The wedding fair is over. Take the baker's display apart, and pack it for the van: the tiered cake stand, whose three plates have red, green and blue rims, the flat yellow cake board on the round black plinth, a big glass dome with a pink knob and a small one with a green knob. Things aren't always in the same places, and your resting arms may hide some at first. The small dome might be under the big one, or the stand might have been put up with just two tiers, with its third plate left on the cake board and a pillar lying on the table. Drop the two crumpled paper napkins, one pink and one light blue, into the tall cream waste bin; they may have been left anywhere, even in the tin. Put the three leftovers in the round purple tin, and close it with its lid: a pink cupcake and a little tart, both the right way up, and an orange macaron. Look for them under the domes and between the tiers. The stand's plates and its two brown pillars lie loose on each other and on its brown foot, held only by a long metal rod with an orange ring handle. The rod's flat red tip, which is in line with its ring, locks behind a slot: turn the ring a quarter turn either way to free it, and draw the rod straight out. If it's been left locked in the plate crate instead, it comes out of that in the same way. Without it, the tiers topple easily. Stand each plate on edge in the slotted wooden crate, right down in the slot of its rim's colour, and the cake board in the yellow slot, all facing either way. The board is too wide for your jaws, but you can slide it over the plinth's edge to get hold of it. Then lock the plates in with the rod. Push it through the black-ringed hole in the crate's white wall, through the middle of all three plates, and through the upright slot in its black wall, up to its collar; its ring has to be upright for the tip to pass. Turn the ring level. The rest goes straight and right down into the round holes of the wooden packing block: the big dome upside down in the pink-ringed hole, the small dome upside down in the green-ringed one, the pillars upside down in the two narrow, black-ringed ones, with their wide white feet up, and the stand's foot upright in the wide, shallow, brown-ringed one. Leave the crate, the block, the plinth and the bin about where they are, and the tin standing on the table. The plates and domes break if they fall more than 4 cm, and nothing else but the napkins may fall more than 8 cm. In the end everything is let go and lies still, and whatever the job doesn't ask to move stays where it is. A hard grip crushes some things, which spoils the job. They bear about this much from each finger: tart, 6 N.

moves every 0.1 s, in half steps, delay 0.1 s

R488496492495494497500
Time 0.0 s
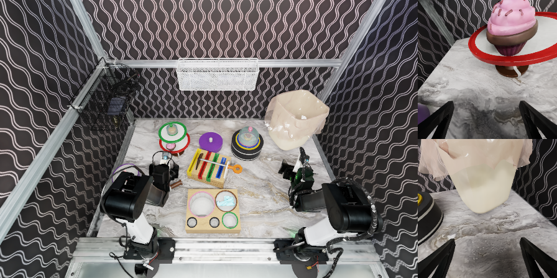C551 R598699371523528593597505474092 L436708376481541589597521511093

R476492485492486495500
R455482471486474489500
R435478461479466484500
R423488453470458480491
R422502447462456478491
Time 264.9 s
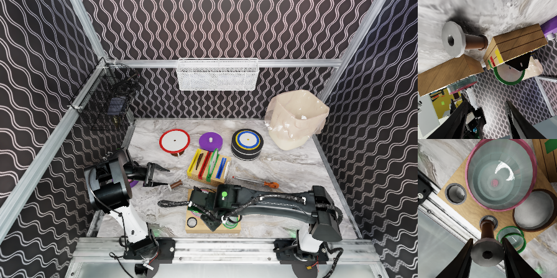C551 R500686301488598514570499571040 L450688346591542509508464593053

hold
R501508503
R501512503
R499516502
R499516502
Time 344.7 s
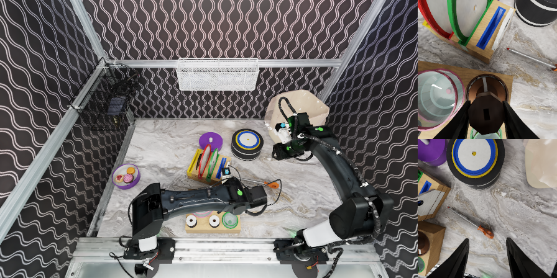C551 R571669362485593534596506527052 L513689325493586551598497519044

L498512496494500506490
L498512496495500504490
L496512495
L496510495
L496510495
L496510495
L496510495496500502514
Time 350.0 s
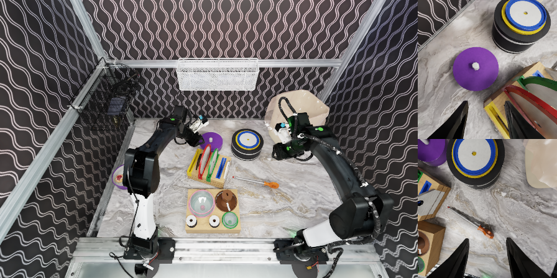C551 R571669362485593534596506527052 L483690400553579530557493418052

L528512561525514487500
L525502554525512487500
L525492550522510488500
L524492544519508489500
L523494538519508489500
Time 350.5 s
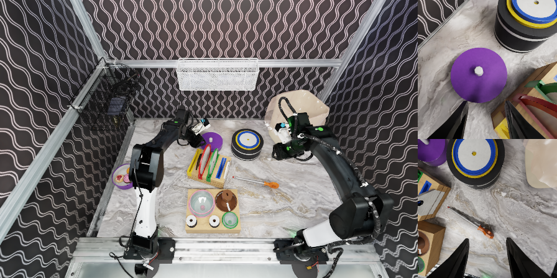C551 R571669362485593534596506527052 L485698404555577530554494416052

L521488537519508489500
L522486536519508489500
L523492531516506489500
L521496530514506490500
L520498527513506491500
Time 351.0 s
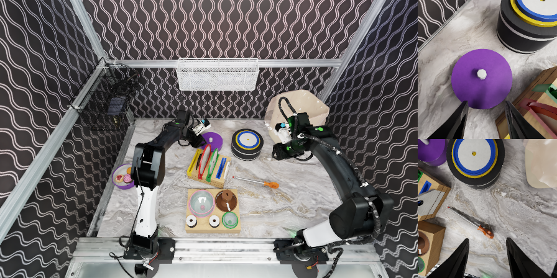C551 R571669362485593535596506527052 L486700407556576532553496416052

L520494525513506491500
L521486523513506491500
L519480522514506490500
L519480522514506490500
L519480522513506491500
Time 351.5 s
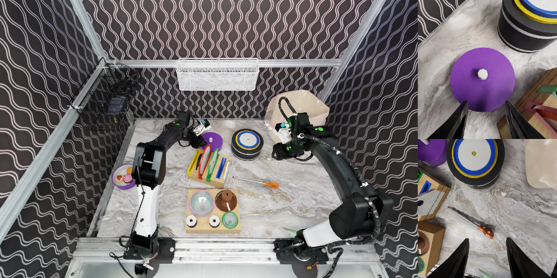C551 R571669362485593535596506527052 L486702408556576532553496416052

L520480520513506491500
L517482518510506492500
L515482514509504494500
L510484511508504495500
L506488506506502499500
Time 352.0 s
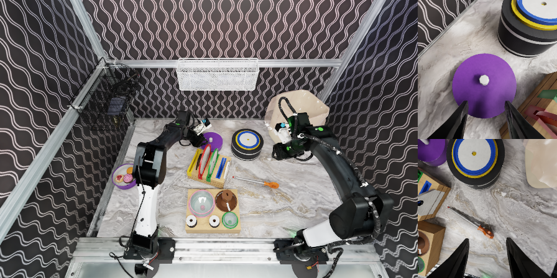C551 R571669362485593535596506527052 L488700410560573534551498414052

L502492504
L502496501
hold
hold
hold
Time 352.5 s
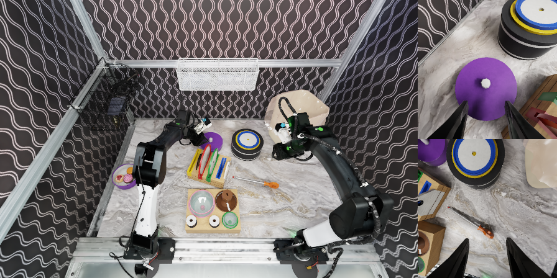C551 R571669362485593535596506527052 L488699411560572535551499414052

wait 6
L502508504
L507514507
L519528515
L527538520
L525536516
L524532515
L520522517
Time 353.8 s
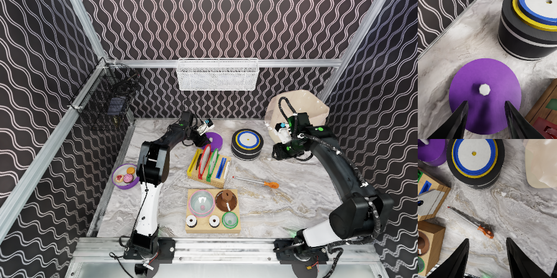C551 R571669362485593535596506527052 L492705412560573533550498413052

L519518522
L519518519
L516518515
L515518514
L515516514
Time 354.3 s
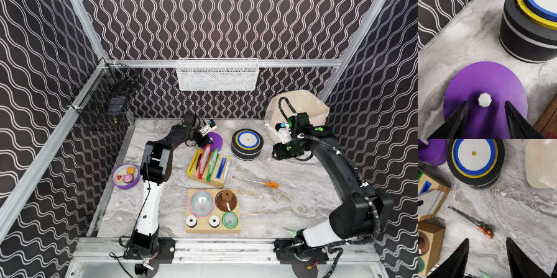C551 R571669362485593535596506527052 L494708414560573534550499413052

L515516514
L512514510
L508510510
L505508508
L505506508
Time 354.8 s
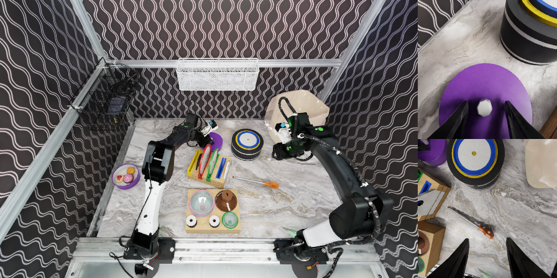C551 R571669362485593535596506527052 L496709415560572534550499413052

L503506507
L503506507
L504504505
L503504502
hold
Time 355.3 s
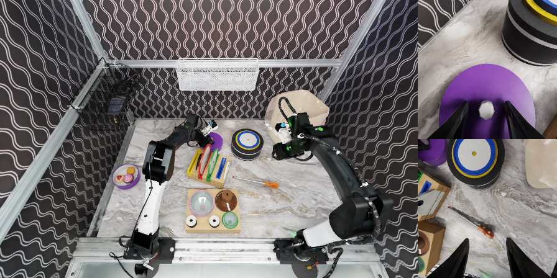C551 R571669362485593535596506527052 L496710416560572535551499414052

hold
hold
hold
hold
L498502499499500497492
L498500499501500498492
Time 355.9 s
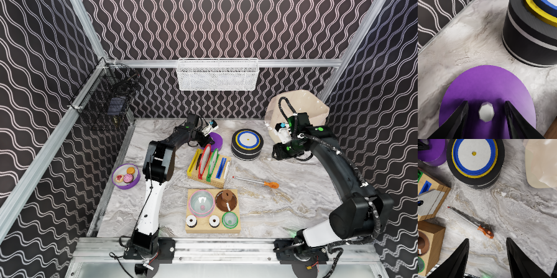C551 R571669362485593535596506527052 L496710416560572535551499414048

L498502499498500499484
L498504496498500499484
L498504496498500499485
L499504494498500499492
L499504494
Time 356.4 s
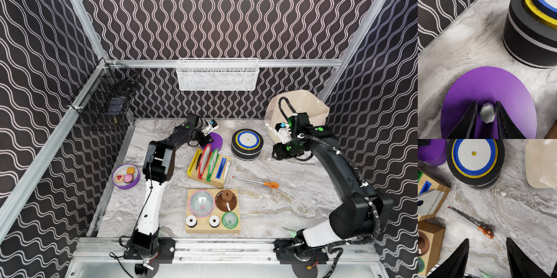C551 R571669362485593535596506527052 L496710417560572536551500414024

L500502496
hold
L502498497
L501498498500502500492
L499498497500502500492
L499498497500502500487
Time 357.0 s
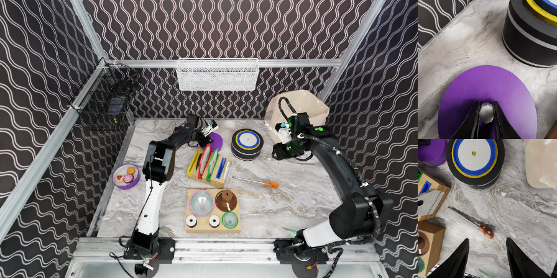C551 R571669362485593535596506527052 L497710416560572535552499414019

L501498498500500500492
L502498497500502500492
L499484497500500500492
L499468497
L497448498
L496428500497500501490
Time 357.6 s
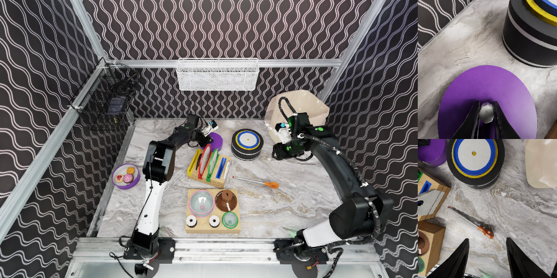C551 R571669362485593535596506527052 L497710416560572535551499414019

L486412503
L482398510
L472398510504498498490
L462398507504496498490
L455396500504494498490
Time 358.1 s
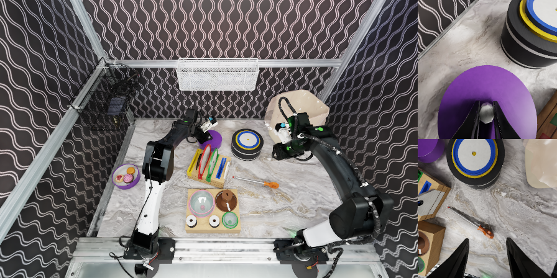C551 R571669362485593535596506527052 L494703416559575531553495415019

L453390496507492497490
L450380489509490497490
L447378487510488495490
L440390478509486497490
L436408470505484496490
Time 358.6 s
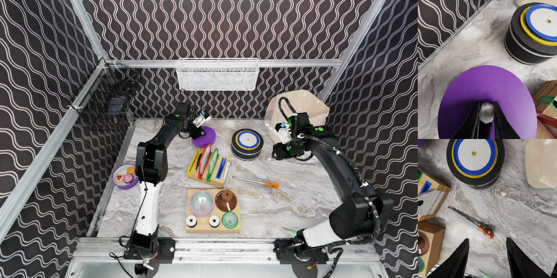C551 R571669362485593535596506527052 L484690414556575535558495419019

L431426463502480497490
L428432461503478499490
L424434456504476500490
L422430459507474500490
L441440476509480501490
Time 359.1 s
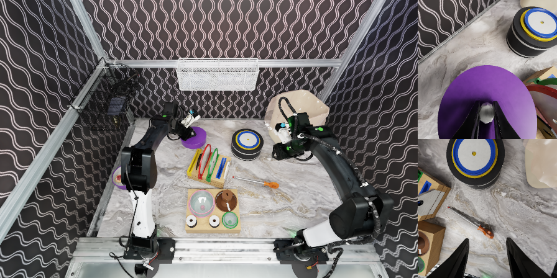C551 R571669362485593535596506527052 L471684404553576538567490426019

L439444480511478502490
L434452474509476504490
L437460472508478503490
L429452473512476503490
L427450472514474504490
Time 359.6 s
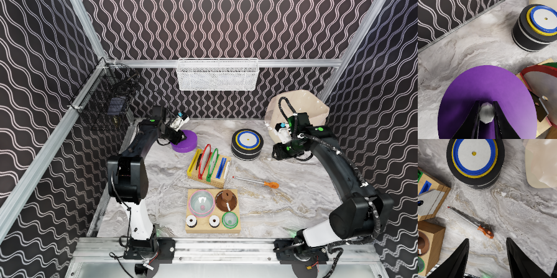C551 R571669362485593535596506527052 L460681396548577543575490435019

L431456470513476506490
L425458468513474506490
L422462469513472506490
L422466466513472506490
L419468467513472506490
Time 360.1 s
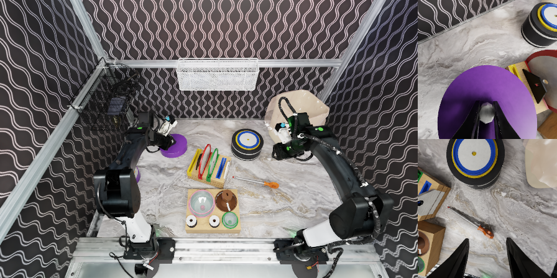C551 R571669362485593535596506527052 L447680386540578549584490447019

L419470467515472507490
L417472466513472506490
L416476465512472508490
L416478465512472508490
L420482465512474508490
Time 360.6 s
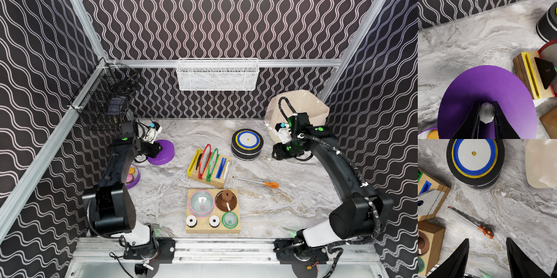C551 R571669362485593535596506527052 L433679376531578555592491461019

L418484464512474510490
L417486466512474510490
L426486471512476510490
L425488473512478510490
L420492472512478510490
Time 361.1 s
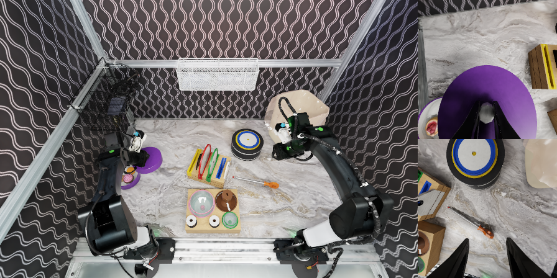C551 R571669362485593535596506527052 L420682367521578560597492477019

L429490478512482510490
L429492481514484511490
L431492482514484511490
L425498483515484510490
L425498487515484510490
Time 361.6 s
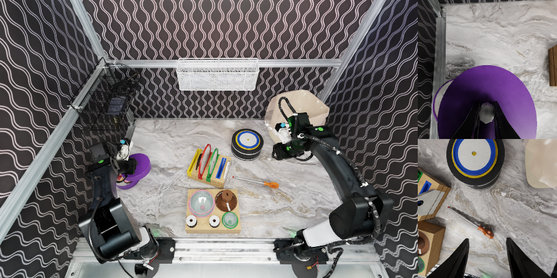C551 R571669362485593535596506527052 L406686359510578562600494492019

L431498496517488511490
L436500504517490511490
L442504513515494510490
L445508519513496509490
L459502519512498508490
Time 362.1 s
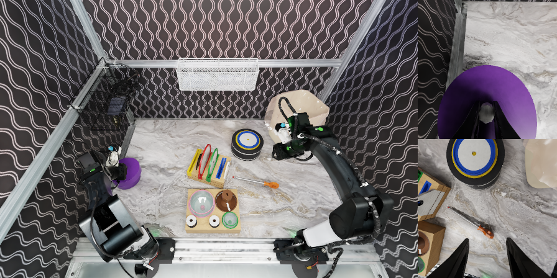C551 R571669362485593535596506527052 L395690357502575566600496501019

L467502522512500508490
L470500524513502506490
L473500523511502505490
L476502518508500505490
L483502515510500507490
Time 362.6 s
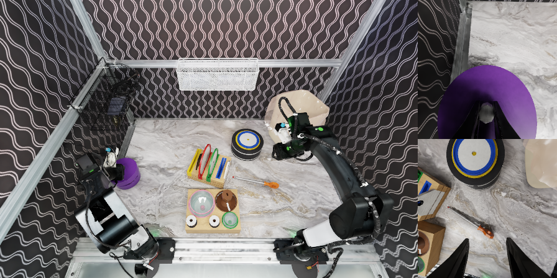C551 R571669362485593535596506527052 L391693359502574567600496502019

L484504514510502507490
L485506512508500505490
L484506514507500504490
L485500512508500505490
L485496512508500505490
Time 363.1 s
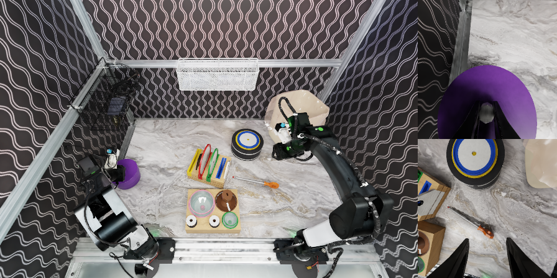C551 R571669362485593535596506527052 L391697360502573568600497501019

L486492510507500504490
L486488510507500504490
L486488510507500504490
L486488510507500504490
L486488510507500504490
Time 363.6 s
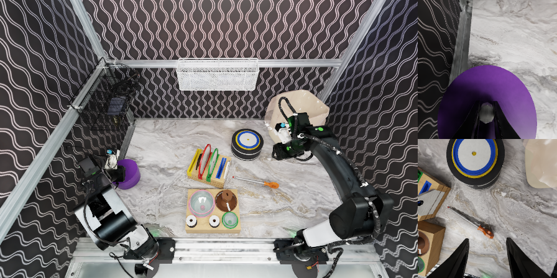C551 R571669362485593535596506527052 L390697360501573569600497502019

L490490508
L494490506
L497492505
L498494503
L498494503
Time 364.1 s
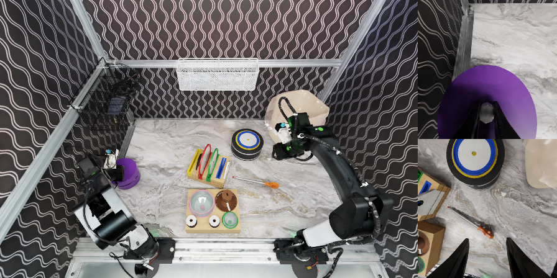C551 R571669362485593535596506527052 L389696361500571570600498501019

L498494503
L499496502
L499496502
L499496502
L499496502
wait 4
L500504507490500501490
L499506513483500501490
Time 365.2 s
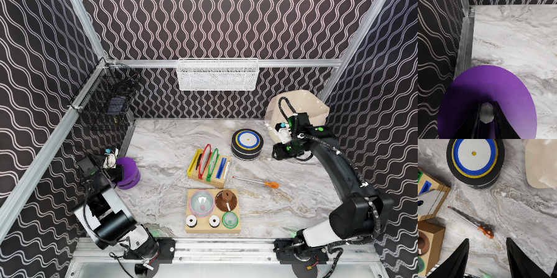C551 R571669362485593535596506527052 L389695361500571570600499501019

L499512516474498500490
L505524508471498498490
L506530494472496496490
L505536484474494495490
L506538480479496496490
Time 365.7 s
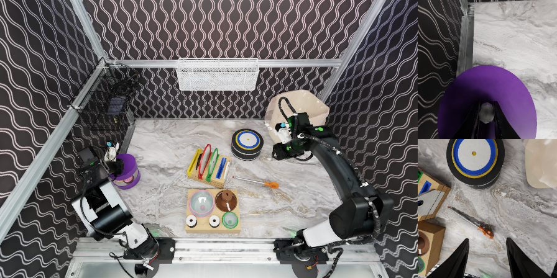C551 R571669362485593535596506527052 L388694366500577564600500500019

L507538481483496496490
L506538483487496499490
L505532484488498500490
L508532484488498500490
L508530484489498498490
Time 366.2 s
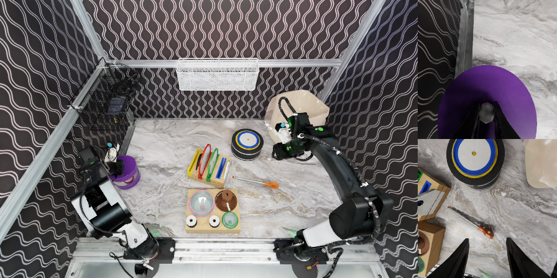C551 R571669362485593535596506527052 L387696365500578562600500501019

L508530484489498498490
L507530485489498498490
L508530484489498498490
L509528487489498498490
L507520490492498497490
L503510495
L502504497
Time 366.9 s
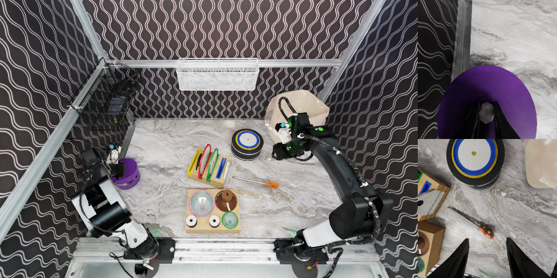C551 R571669362485593535596506527052 L388699364500581559600499502019

L502502497
L502502497
L504502498
L504502498
hold
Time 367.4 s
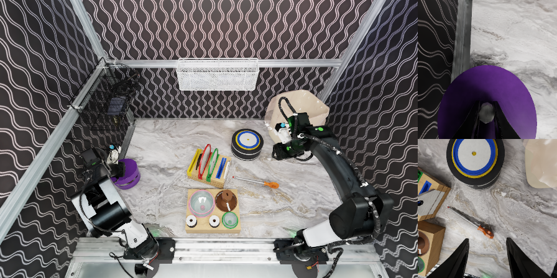C551 R571669362485593535596506527052 L388700364500581559600499502019

L502502494503500499490
L500500488
L500500488507500500490
L501498487509502501490
L500496486512500500490
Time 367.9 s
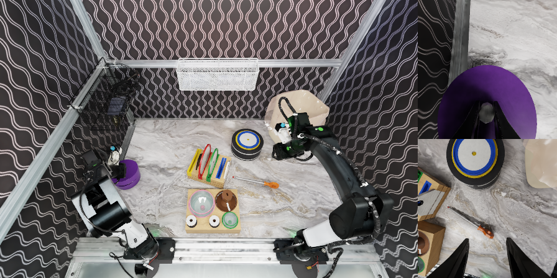C551 R571669362485593535596506527052 L389702363500580560600499502019

L499496487513500501490
L499498487514500500490
L499498487514500500490
L499500487513500501490
L499502487512500500490
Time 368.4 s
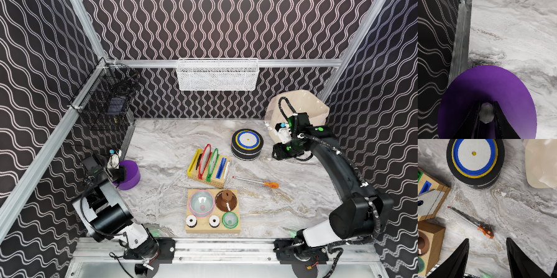C551 R571669362485593535596506527052 L389702362500575566600499502019

L498504489512502500490
L497506491512502500490
L498504492507502500490
L497502493
L497502493
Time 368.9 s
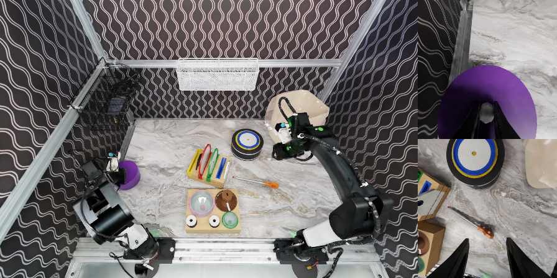C551 R571669362485593535596506527052 L389703361500571570600499501019

L497502493
L499502494
L499502494
L499502494
L499502494
L499502494
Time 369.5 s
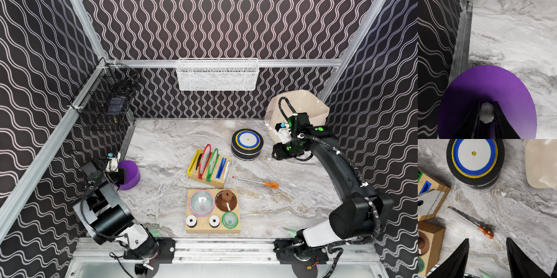C551 R571669362485593535596506527052 L389702361501570571600498500019

L499504494
L498504496
L498504496
L498504496
R492500509 L498504496497498501527
R484500521 L498504496497498501527
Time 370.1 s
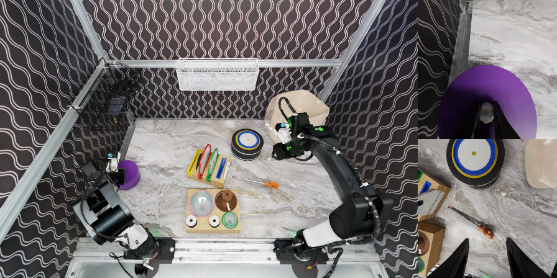C551 R571669362485593534596506527052 L389703360501570571600498500026

R467498543504500498491 L498486499499498502518
R452494564507500500491 L501472498
R440492575510500499483 L501454498
R438490581512502500488 L501438503
R442490579513504501494 L495426511
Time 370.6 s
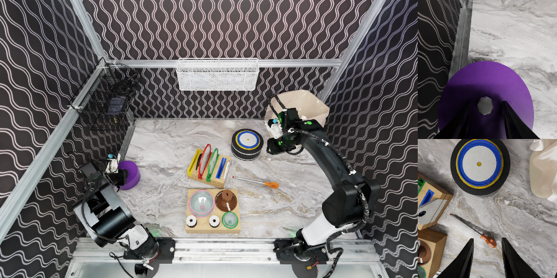C551 R563671372485593535596504528033 L390702358501573568600497502044

R443492577513504501489 L494424517509502504500
R443494577513502501489 L498432518511502502500
R442494579512502500494 L501438517511502502500
R441496581511502502490 L508440524517506504500
R439500580511502502490 L514436533523510505500
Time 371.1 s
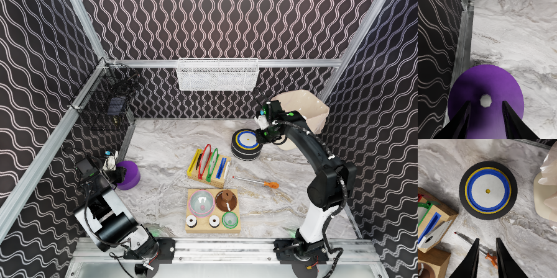C551 R552671387486591539596503529018 L390696358500573568600498502044

R445502571511502502495 L520436539527512506500
R444508569509502501494 L541430550532524506500
R443510570510502499494 L562426559534534506500
R453506555509502501500 L561434553532534506500
R459512545506502499493 L570432550529538507500
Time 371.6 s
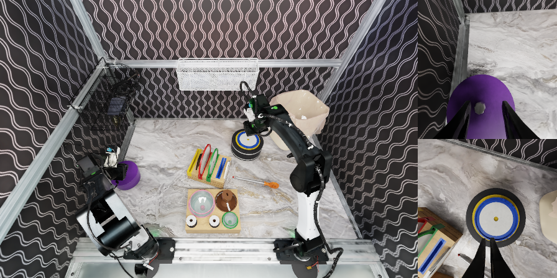C551 R541674402485588544596501529006 L395690362506567574600500493044

R461514542504502500493 L578430548528544508500
R466510538 L573434545526542507500
R468520532503502499500 L580430542526544507500
R468526527 L584424540525548509500
R472520525 L578422538523544508500
